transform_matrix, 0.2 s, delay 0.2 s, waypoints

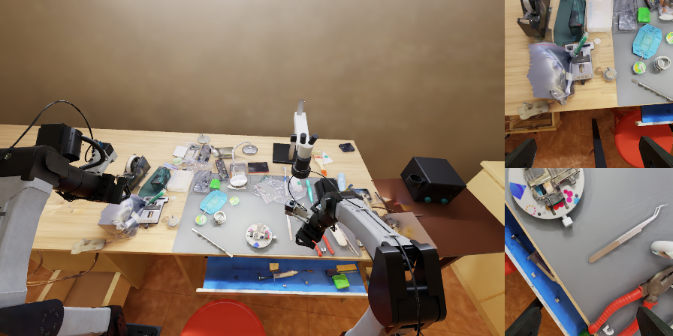R 336 -210 91, 13 27 -95, 89 -46 -1, 86. L 276 358 304, 45 0 -89, 0 -100 0, 92. Camera -73 -43 798, 70 4 -71, 9 -100 3
right matrix: 0.444 0.886 0.135 0.336 0.842 -0.464 0.274 -0.210 0.306 -0.008 -0.952 0.091; gripper: 0.086
left matrix: 0.892 0.003 0.452 0.276 0.003 -1.000 0.001 0.358 0.452 0.000 -0.892 0.304; gripper: 0.092

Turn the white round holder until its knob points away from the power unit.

right matrix: 0.259 0.964 0.065 0.350 0.941 -0.267 0.210 -0.144 0.219 0.006 -0.976 0.082
left matrix: 0.892 0.003 0.452 0.276 0.003 -1.000 0.001 0.358 0.452 0.001 -0.892 0.304
